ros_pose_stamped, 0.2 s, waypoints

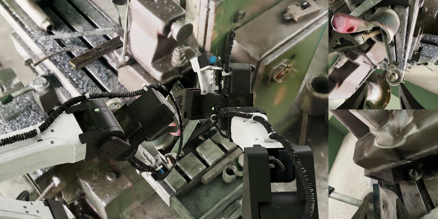R 415 172 110, 10 89 -45, 75 -36 -55, 39. L 263 199 189, 62 36 -70, -77 47 -44, 46. Camera -111 -102 891, 50 30 -81, 51 -86 0
right_pose: {position: {x: 0.4151, y: 0.1722, z: 0.1102}, orientation: {x: -0.785, y: -0.331, z: -0.257, w: 0.457}}
right_gripper: {position: 0.0394}
left_pose: {position: {x: 0.2627, y: 0.1992, z: 0.1888}, orientation: {x: -0.516, y: 0.764, z: -0.027, w: 0.385}}
left_gripper: {position: 0.0461}

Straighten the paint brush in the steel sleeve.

right_pose: {position: {x: 0.4139, y: 0.1781, z: 0.1129}, orientation: {x: -0.780, y: -0.344, z: -0.253, w: 0.457}}
right_gripper: {position: 0.0382}
left_pose: {position: {x: 0.2625, y: 0.1993, z: 0.1887}, orientation: {x: -0.516, y: 0.765, z: -0.027, w: 0.385}}
left_gripper: {position: 0.0463}
